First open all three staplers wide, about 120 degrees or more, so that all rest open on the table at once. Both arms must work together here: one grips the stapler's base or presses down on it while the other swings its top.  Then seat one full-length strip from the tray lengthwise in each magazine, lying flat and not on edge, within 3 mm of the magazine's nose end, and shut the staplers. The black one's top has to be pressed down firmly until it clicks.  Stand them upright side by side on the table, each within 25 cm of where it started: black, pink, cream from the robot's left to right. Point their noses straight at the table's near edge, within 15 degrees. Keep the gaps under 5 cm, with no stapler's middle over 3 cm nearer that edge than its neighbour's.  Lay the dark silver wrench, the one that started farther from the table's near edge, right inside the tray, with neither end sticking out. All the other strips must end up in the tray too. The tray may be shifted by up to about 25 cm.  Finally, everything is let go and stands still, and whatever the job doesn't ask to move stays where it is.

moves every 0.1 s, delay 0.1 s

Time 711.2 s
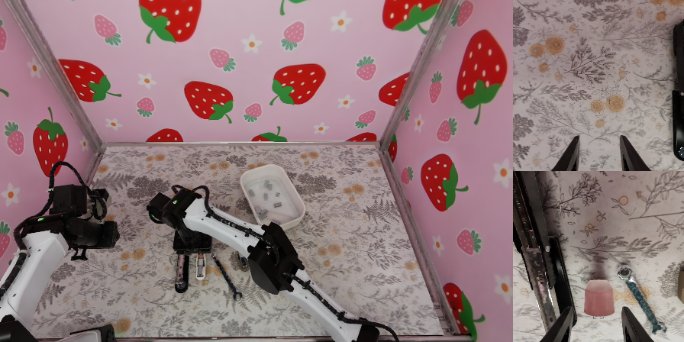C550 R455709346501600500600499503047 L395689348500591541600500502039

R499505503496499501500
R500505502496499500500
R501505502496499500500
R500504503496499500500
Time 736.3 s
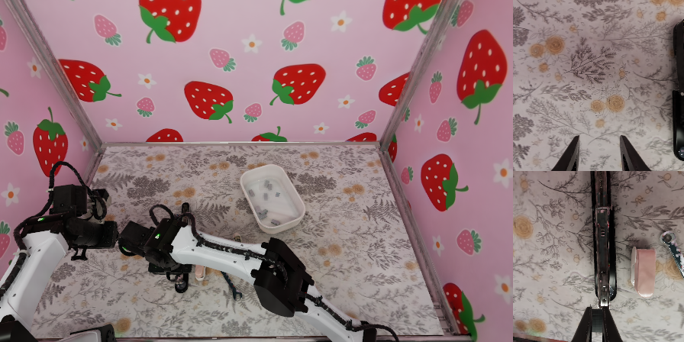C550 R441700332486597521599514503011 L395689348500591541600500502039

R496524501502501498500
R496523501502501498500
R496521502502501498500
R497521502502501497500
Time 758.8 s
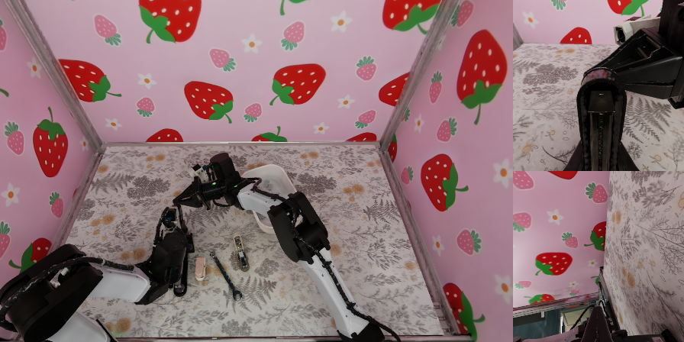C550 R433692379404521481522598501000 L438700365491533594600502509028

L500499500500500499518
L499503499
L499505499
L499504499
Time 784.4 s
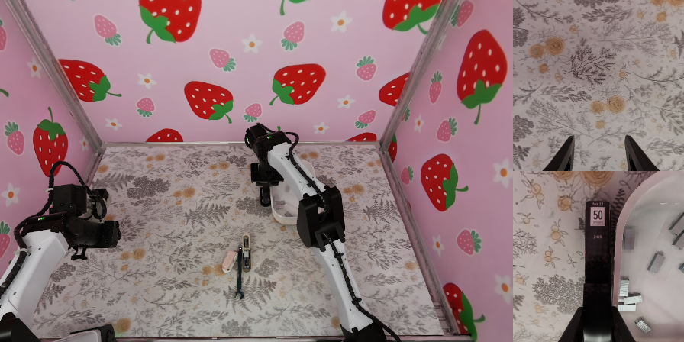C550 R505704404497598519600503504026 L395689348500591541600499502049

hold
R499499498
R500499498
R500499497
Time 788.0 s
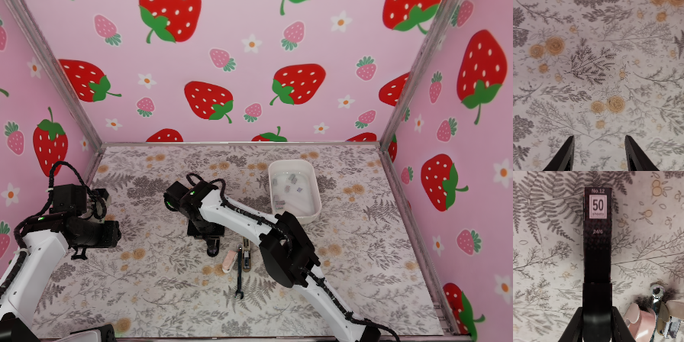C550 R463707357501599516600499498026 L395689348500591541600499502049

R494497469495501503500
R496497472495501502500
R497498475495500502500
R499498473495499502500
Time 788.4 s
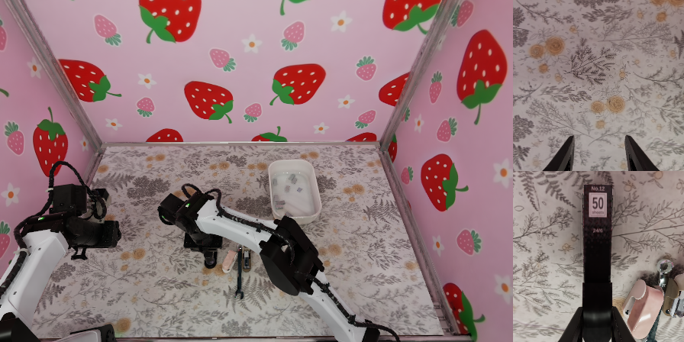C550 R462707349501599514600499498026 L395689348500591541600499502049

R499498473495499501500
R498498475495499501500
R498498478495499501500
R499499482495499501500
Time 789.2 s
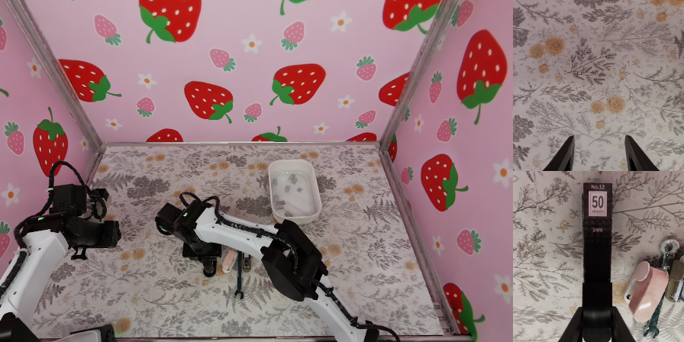C550 R462707343501599513600499500026 L395689348500591541600499502049

R500502482493499500500
R500502483494499500500
R501502484494499500500
R501502484494499500500
R501502484494500500500
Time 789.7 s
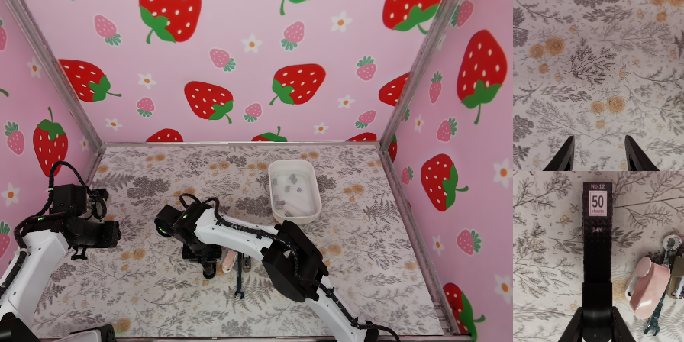C550 R462707341500599512600500500026 L395689348500591541600499502049

R501502487495500500500
R502502490496500499500
R502501494497500499500
R502501497
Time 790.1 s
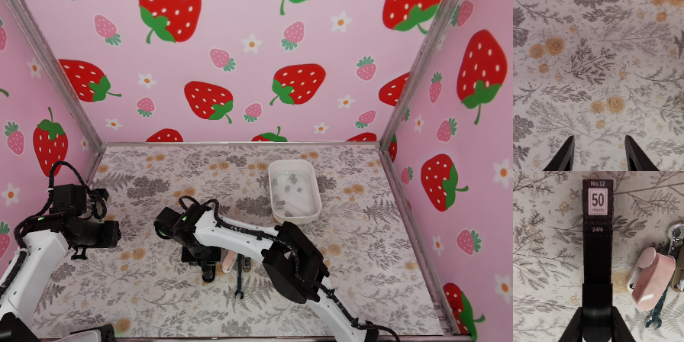C550 R461708338500600509600500500026 L395689348500591541600499502049

R502501499
hold
R502501501
R502501501
R502501501500500499516
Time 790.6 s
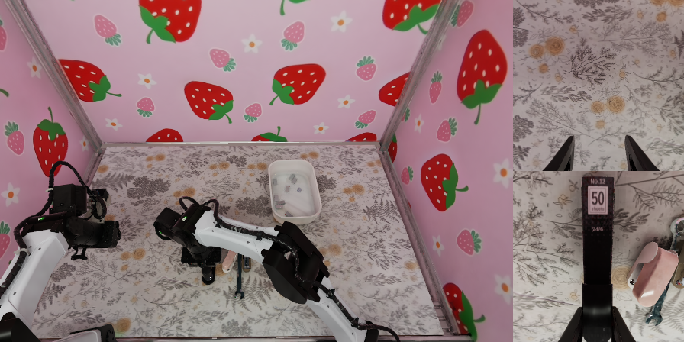C550 R461708337499600507600501500026 L395689348500591541600499502049

R501501501500500499516
R500500503501500500509
R498500505
R497500506
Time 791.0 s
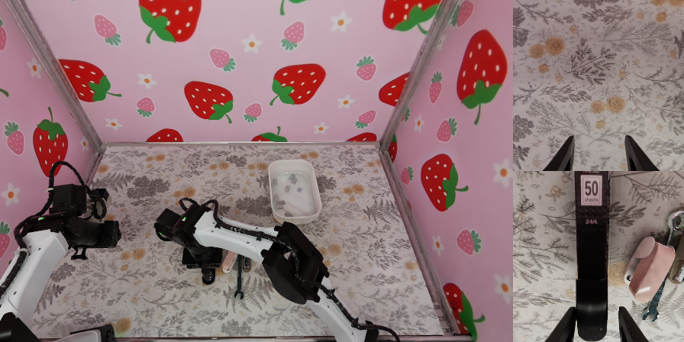C550 R462708336501600505600499501041 L395689348500591541600499502049

R497500506
R497499506
R498499505
R498488507503507505500
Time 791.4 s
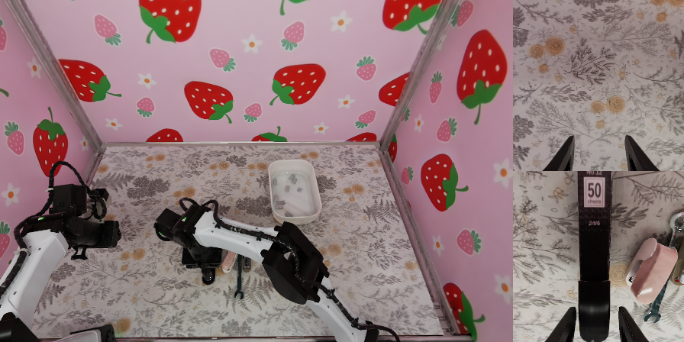C550 R462708336500600506600500501041 L395689348500591541600499502049

R498478508503514509500
R505477508503521511500
R513476508504525513500
R520479507503525514500
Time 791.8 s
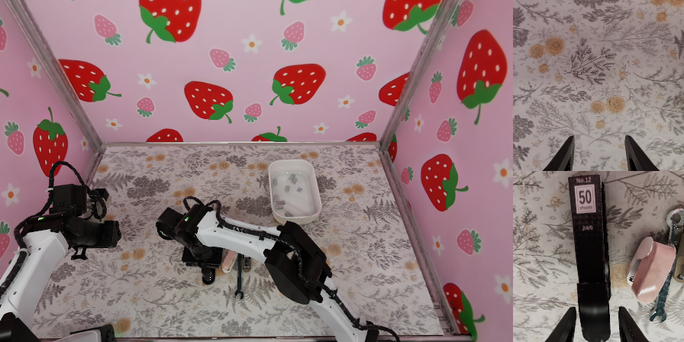C550 R463707337497600507599504489041 L395689348500591541600499502049

R520483507503523514500
R511486507503517512500
R504492505502512509500
R500496503501508508500
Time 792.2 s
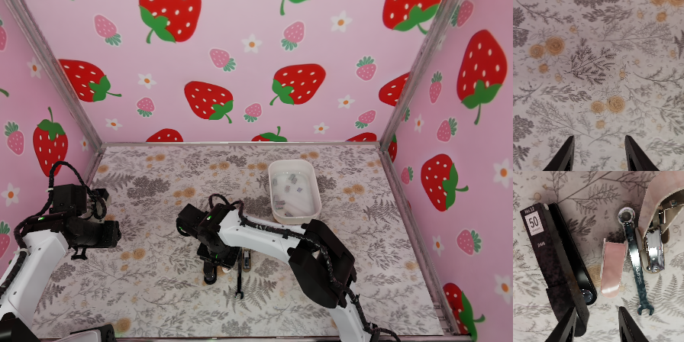C550 R471705338492599511594511469041 L395689348500591541600499502049

R503498500500507506500
R505497500500506505500
R503493501501505505500
R502492501501504505500
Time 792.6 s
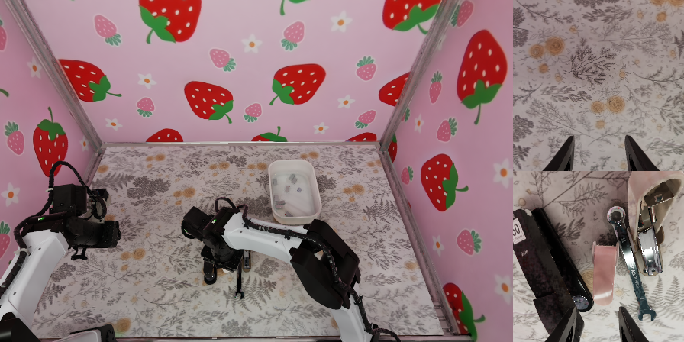C550 R474708337492599511592512463041 L395689348500591541600499502049

R503493501501504505500
R503493501500504505500
R502492502500503504500
R499491502501502504500
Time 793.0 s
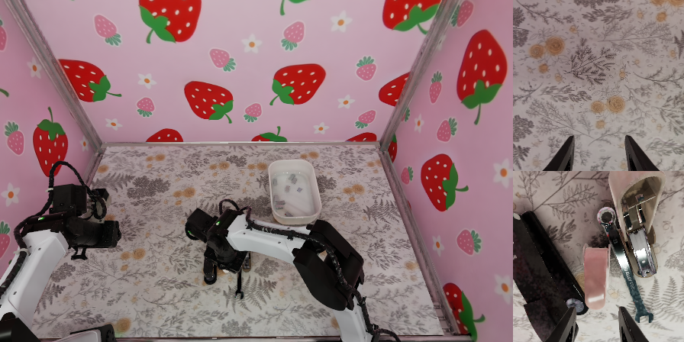C550 R476709337491599511591512460041 L395689348500591541600499502049

R498491501501501504500
R498491500501501504500
R498490500501501504500
R498489501501501504500
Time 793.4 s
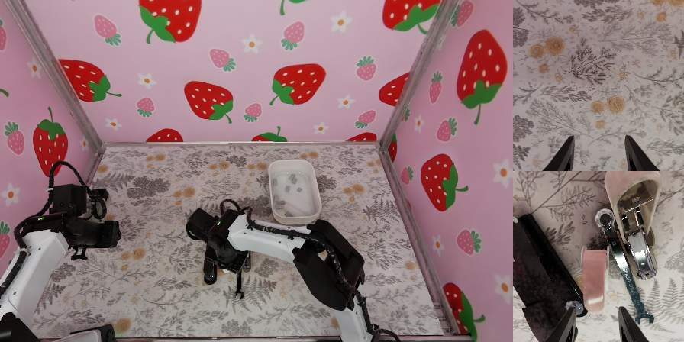C550 R476709337491599511591513460041 L395689348500591541600499502049

R498489501501501504500
R498489500500501504500
R498491500500501503500
R499495500
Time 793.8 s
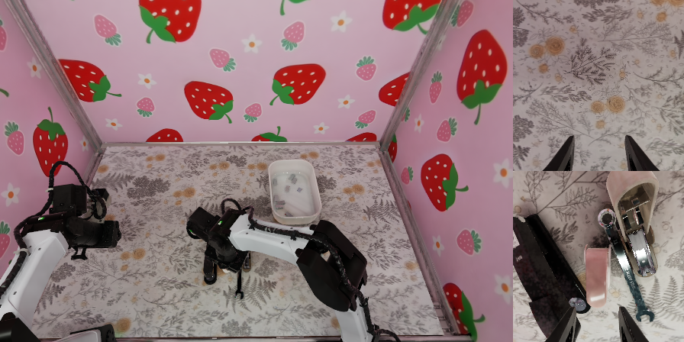C550 R475707337488599512590516459041 L395689348500591541600499502049

hold
hold
hold
hold
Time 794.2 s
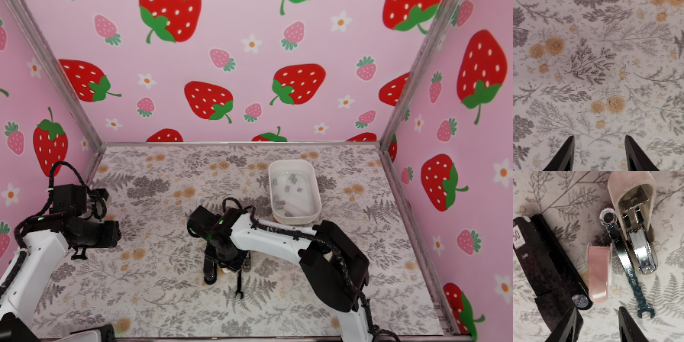C550 R475706337488599512590516459041 L395689348500591541600499502049

hold
R497504502501498501494
R495509504501497502494
R495514504501497501500
R497517503501496500500
R498516502500497500500
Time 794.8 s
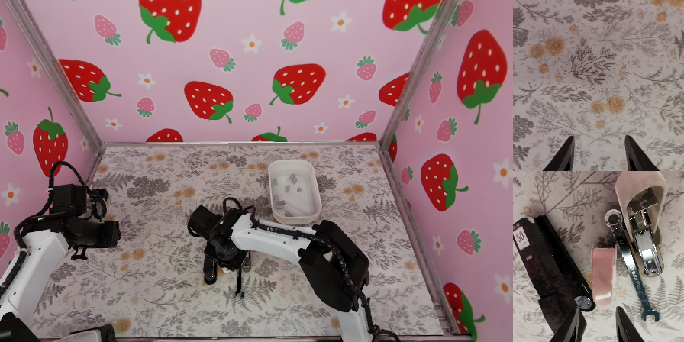C550 R474707338486598513590518460036 L395689348500591541600499502049

R500518500500497499500
R501519500499497498500
R502520499499497497500
R501518500499497497500
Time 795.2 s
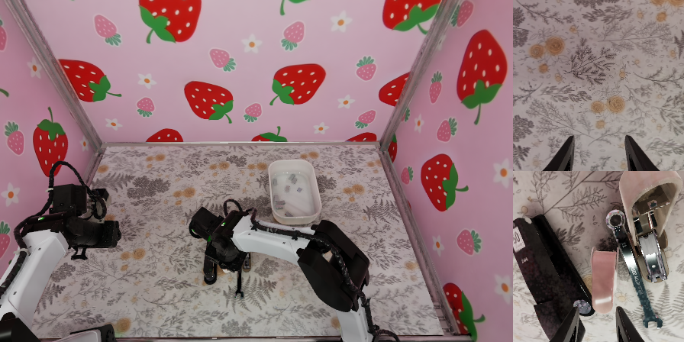C550 R474709338485598513590520461036 L395689348500591541600499502049

R502520499498498497500
R503522498498498496500
R503521498498498496500
R503519498498498496500
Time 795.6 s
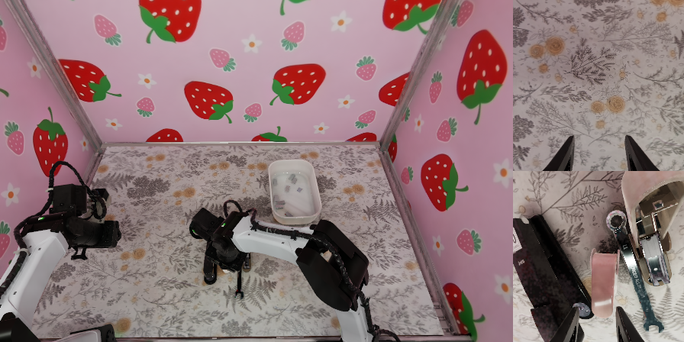C550 R474711338485598513590519461036 L395689348500591541600499502049

R502516499499498497500
R502515499499498497500
R502515499499498497500
R502514499499498497500
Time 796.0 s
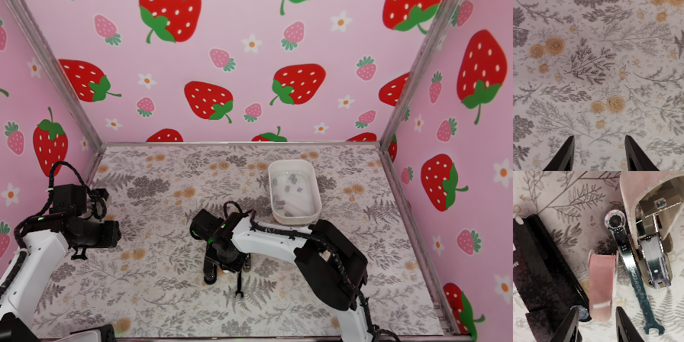C550 R474711338485598513590519461036 L395689348500591541600499502049

R502513499499498497500
R502508499
R501503500
hold
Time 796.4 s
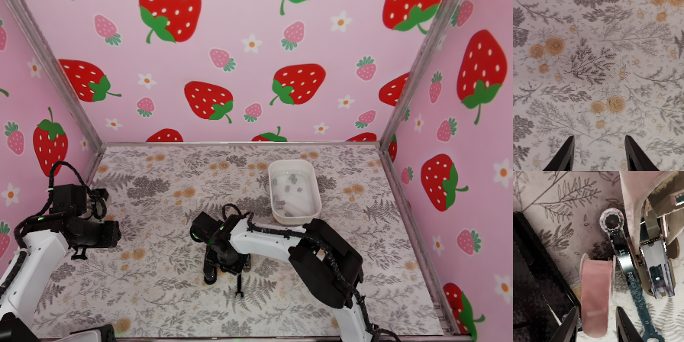C550 R475715338487599511591516462036 L395689348500591541600499502049

hold
hold
R500499500500501500479
R500499500500501500479
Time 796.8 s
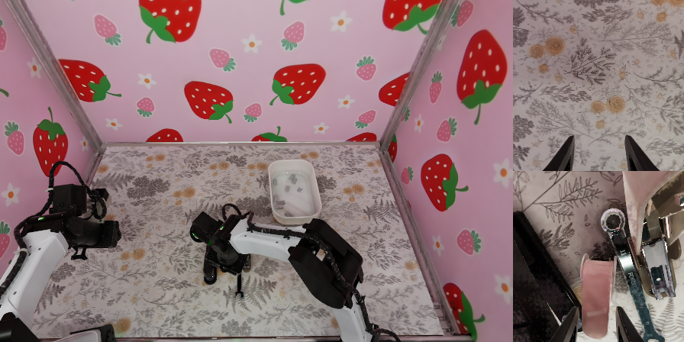C550 R475715338487599511591516463031 L395689348500591541600499502049

R500499500500501500489
R500499500500501500491
R500499500500501500492
R500499500500501500492
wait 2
R505489498499493496490
R510478497498486492490
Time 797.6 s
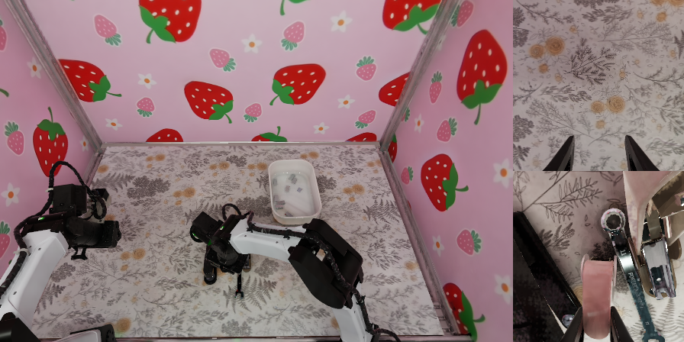C550 R475715338487599511591516463024 L395689348500591541600499502049

R508476500497479490490
R504479504498475490490
R499489509499475491490
R497497510500476492490
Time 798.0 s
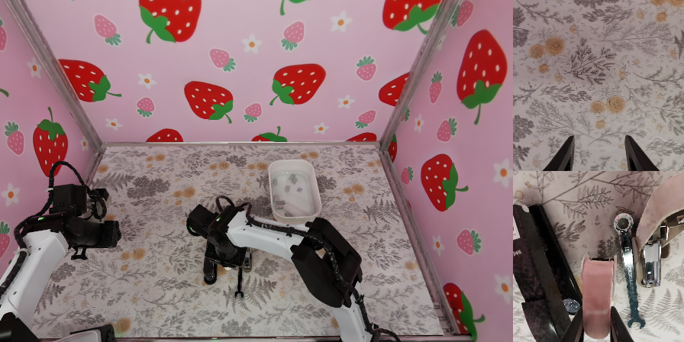C550 R475709339492599508597509478024 L395689348500591541600499502049

R498499508500482494490
R500502506501487496490
R501503505501491497490
R500506505500493498490
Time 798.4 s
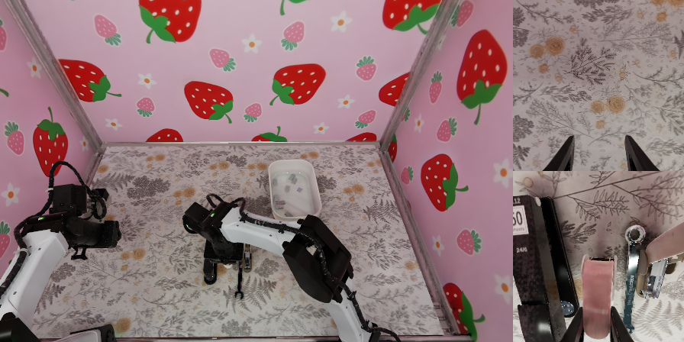C550 R475710340497600506600503494024 L395689348500591541600499502049

R500508505500494498490
R499508505500495498490
R498504505501496499490
R497503505501497500490
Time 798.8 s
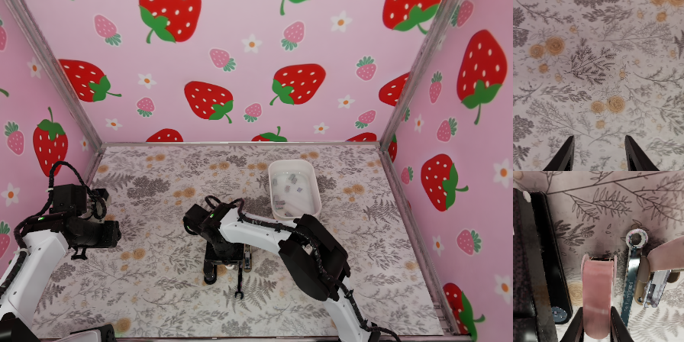C550 R476713340500600504600500499024 L395689348500591541600499502049

R497501505
R497501505
R498502504
R498503504
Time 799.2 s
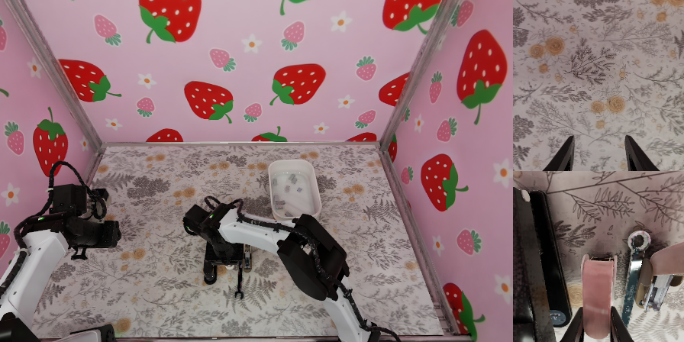C550 R475714341499600505600501499024 L395689348500591541600499502049

R499504503
R500504502
R501504502
R501504502
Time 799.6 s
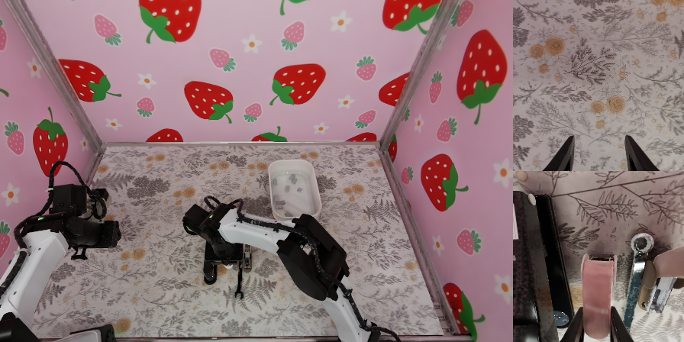C550 R475714341499600505600501499024 L395689348500591541600499502049

R502504501
R502503501
R502503501
R501503502
R501502502
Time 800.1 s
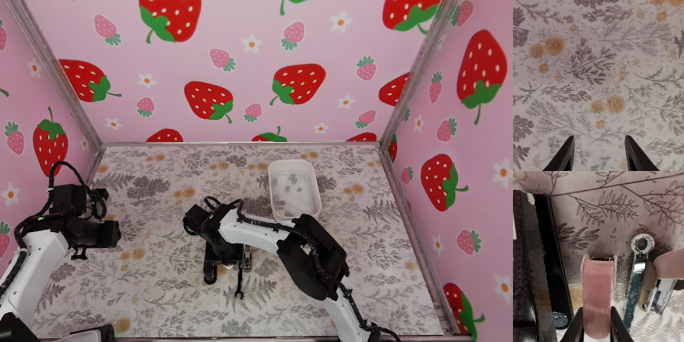C550 R475714341499600505600501500024 L395689348500591541600499502049

hold
hold
hold
hold
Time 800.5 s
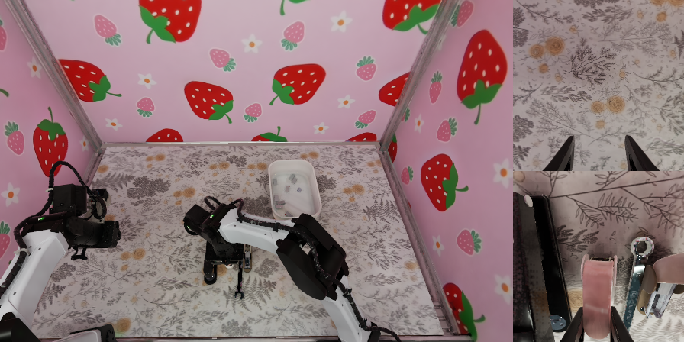C550 R475715341499600506600501501024 L395689348500591541600499502049

R500500500500500499515
R500500500500500499515
R500500500500500499511
hold
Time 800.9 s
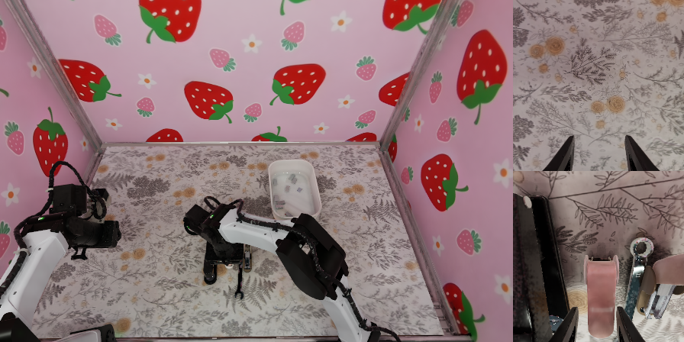C550 R475715342500600506600500501037 L395689348500591541600499502049

R499498499
R499498499
R498498499
R498498500
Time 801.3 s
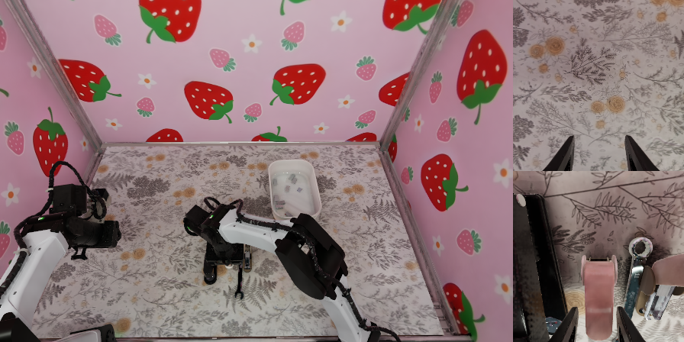C550 R476715341501600505600499501037 L395689348500591541600499502049

R502474498499499499500
R506450497498498497500
R509442513501498500494
R514446527504499503494
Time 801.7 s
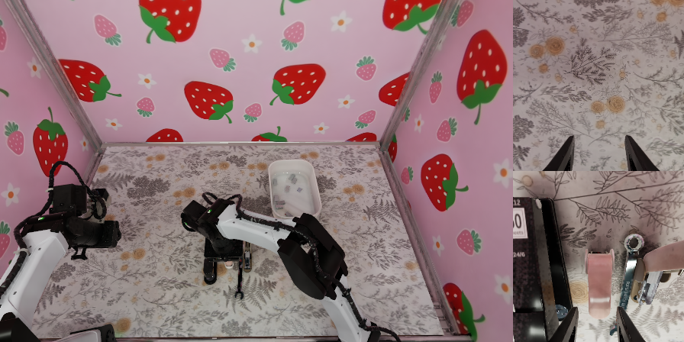C550 R475708342501600505600499502036 L395689348500591541600499502049

R526465534504502502500
R532477537504503501500
R530483536505503501500
R519484525505500502500
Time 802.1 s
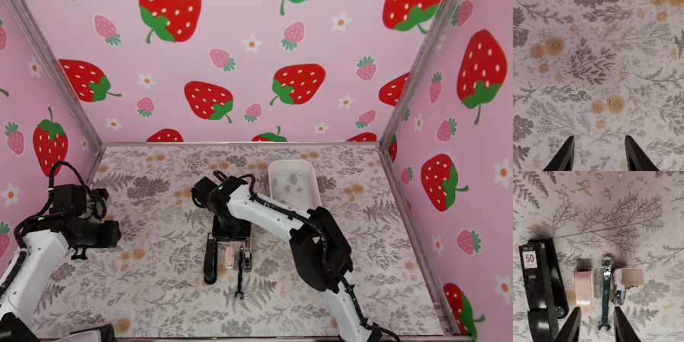C550 R482701353502600507600498497032 L395689348500591541600499502049

R517484526505500503500
R518484530506501503500
R521484536506502504500
R517485531506502504500
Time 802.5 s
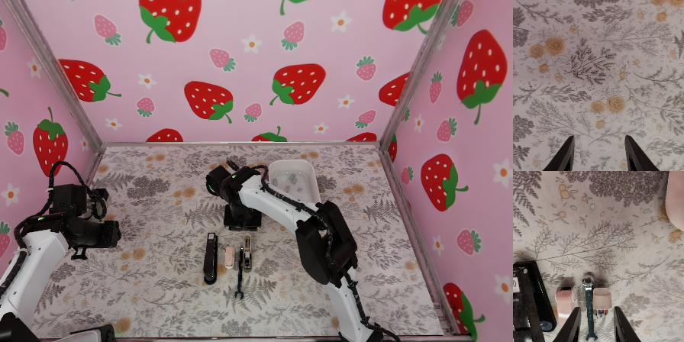C550 R490700361503600508600498494032 L395689348500591541600499502049

R517488532506502503500
R517491532506502503500
R519492537506502503500
R515495530504501502500
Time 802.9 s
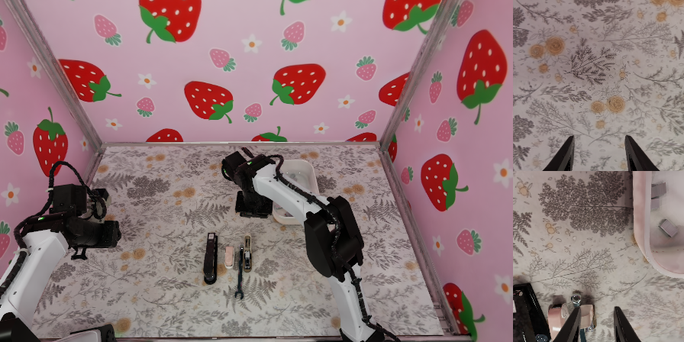C550 R498697372501599512599500489032 L395689348500591541600499502049

R517498532504502501500
R518500532503502501500
R521499536503502501500
R517499527503502501500
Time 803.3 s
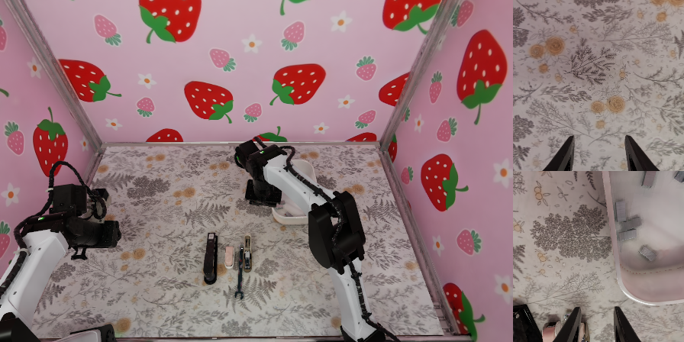C550 R504697381502599514599500485032 L395689348500591541600499502049

R520498527502502500500
R521498527502502500500
R523498534502503500500
R525500536503504501500
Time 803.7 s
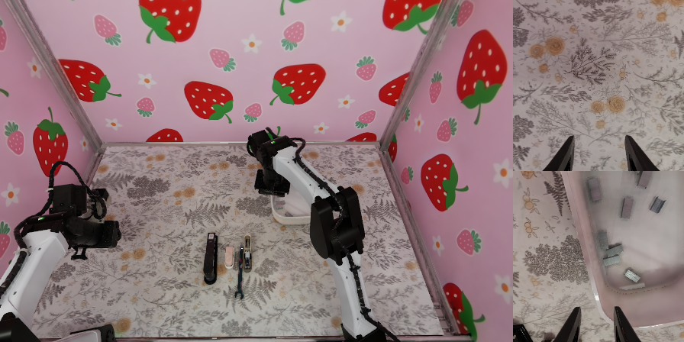C550 R511697390502599516598501481032 L395689348500591541600499502049

R526499538503504501500
R522499536504503501500
R514498528504502501500
R511504520
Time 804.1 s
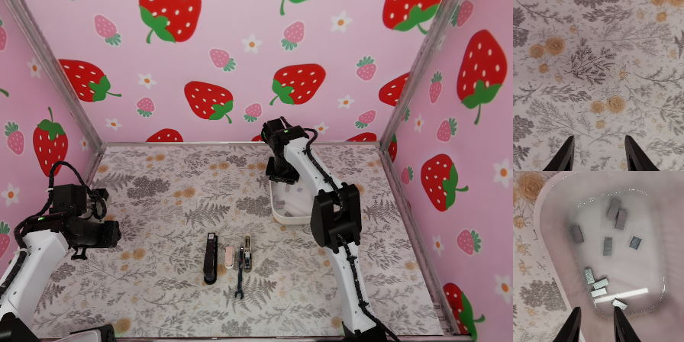C550 R520698404503598520597503474032 L395689348500591541600499502049

R508508516501501501500
R507510516
R507510515
R506507512501501501500
